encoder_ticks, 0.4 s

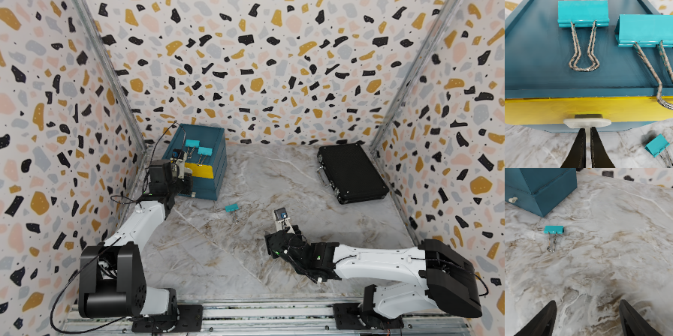R joints 67 79 40 -7 37 32, 227 -28 126, 78 27 -57, 33 -94 1, 61. L joints 1 79 49 -3 10 6, 415 288 180, 83 -15 -53, -17 -99 2, 4. Camera -147 76 874, 66 -3 -75, -1 -100 3
2809,2946,2509,1968,2472,2417,61,2059,2949,2607,2013,2157,2116,4

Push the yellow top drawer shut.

2809,2946,2509,1968,2472,2417,61,2056,2917,2599,1989,2139,2117,3
